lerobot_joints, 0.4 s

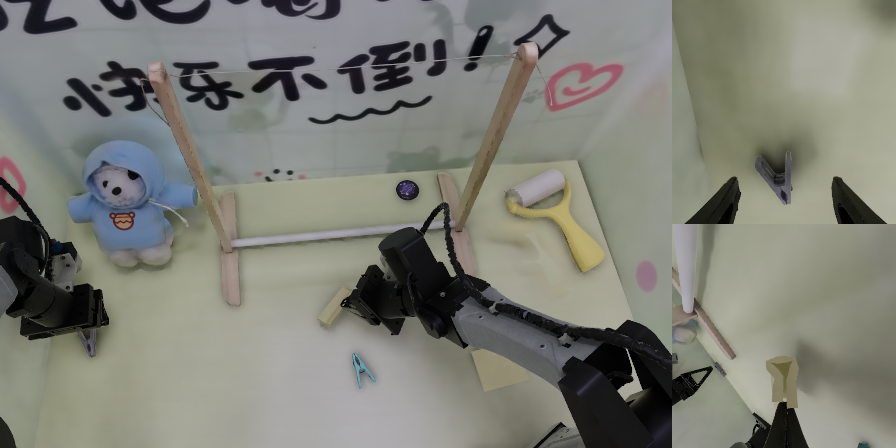R joints 33 94 44 -5 -27 75, 272 -46 46, 19 66 -73, -48 -59 -66, 1. L joints 18 97 61 -55 0 10, 271 395 38, -1 -1 -100, 12 -99 1, 66. Camera 32 -18 852, 43 -2 -90, -7 -100 -1
{"right_j1.pos": 32.8, "right_j2.pos": 93.5, "right_j3.pos": 44.0, "right_j4.pos": -4.8, "right_j5.pos": -26.5, "right_j6.pos": 74.8, "right_grip.pos": 1, "left_j1.pos": 17.6, "left_j2.pos": 97.2, "left_j3.pos": 61.2, "left_j4.pos": -54.7, "left_j5.pos": 0.4, "left_j6.pos": 10.4, "left_grip.pos": 71}

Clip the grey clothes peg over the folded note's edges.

{"right_j1.pos": 32.1, "right_j2.pos": 100.3, "right_j3.pos": 60.8, "right_j4.pos": -33.3, "right_j5.pos": -24.2, "right_j6.pos": 67.9, "right_grip.pos": 0, "left_j1.pos": 17.4, "left_j2.pos": 99.9, "left_j3.pos": 58.6, "left_j4.pos": -49.5, "left_j5.pos": 0.3, "left_j6.pos": 10.1, "left_grip.pos": 72}
